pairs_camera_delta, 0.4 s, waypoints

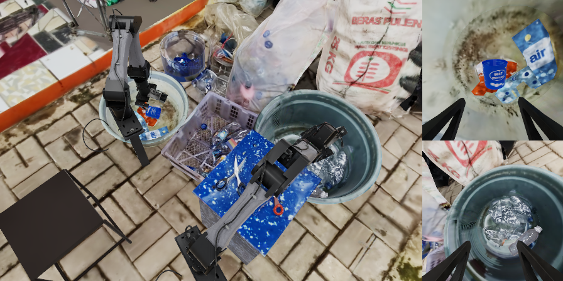R 427 2 1142, 46 -16 87, 49 87 -10, 78. L -327 -205 1514, 3 45 89, -27 87 -43, 92. Camera 926, 0 -50 -87

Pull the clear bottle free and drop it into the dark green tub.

R: position x=-6 y=-34 z=-89 rotation rx=+3.9 ry=+2.9 rz=-1.4 grip=+14 | L: position x=-7 y=-20 z=-83 rotation rx=-3.6 ry=-2.3 rz=+0.1 grip=+1
